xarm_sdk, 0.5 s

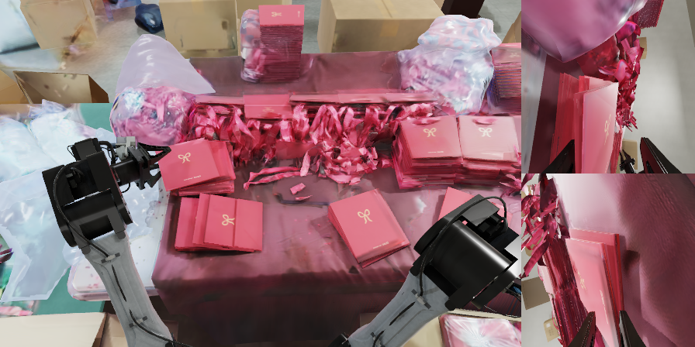R 263 -498 28, 63 -59 -50, -35 36 -86, 23. L 531 219 78, 59 -79 -20, 6 -20 98, 57. Camera -114 1 749, 65 -3 -76, -5 -100 0
right.set_servo_cartesian([262.6, -497.7, 28.2, -120.3, 1.3, -134.1])
right.set_gripper_position(215)
left.set_servo_cartesian([531.1, 218.9, 78.3, 101.5, -4.3, 35.9])
left.set_gripper_position(529)

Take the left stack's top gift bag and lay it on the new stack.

right.set_servo_cartesian([246.3, -468.9, 105.1, -117.2, 0.5, -130.8])
right.set_gripper_position(299)
left.set_servo_cartesian([531.5, 220.5, 100.8, 101.6, -9.7, 35.7])
left.set_gripper_position(152)
